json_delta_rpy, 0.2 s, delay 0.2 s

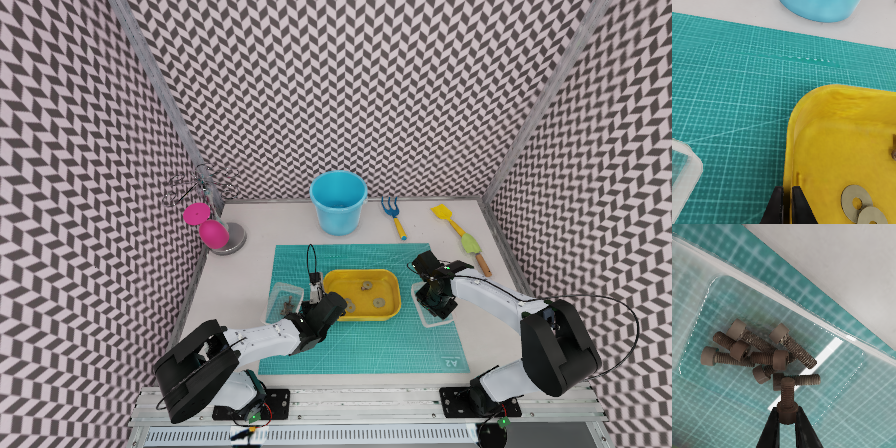R 243 -222 42, 8 -10 -99, -77 -64 1, 12. L 279 117 63, 78 -5 -62, 5 -99 15, 7. Camera -87 66 882, 63 1 -78, -1 -100 -2

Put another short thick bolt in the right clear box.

{"right": {"position": {"x": 0.4, "y": -0.1, "z": 0.2}, "grip": 0.08}, "left": {"grip": 0.02}}
